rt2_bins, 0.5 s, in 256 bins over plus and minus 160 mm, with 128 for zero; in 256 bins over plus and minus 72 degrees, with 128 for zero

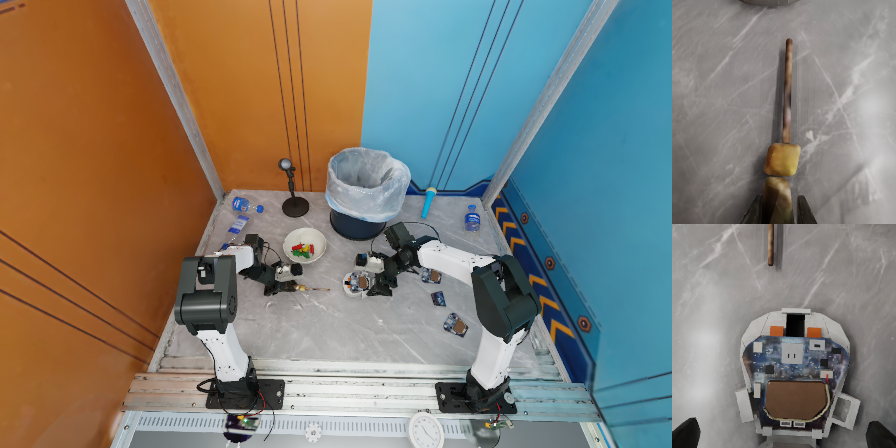R 316 -38 56, -1 59 -81, 100 -1 -2, 92. L 304 212 25, 4 -66 -75, -100 -3 -3, 19. Camera -119 75 865, 64 0 -77, 1 -100 1

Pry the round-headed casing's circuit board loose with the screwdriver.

0 128 143 131 117 129 129 4 128 128 128 128 128 128 255
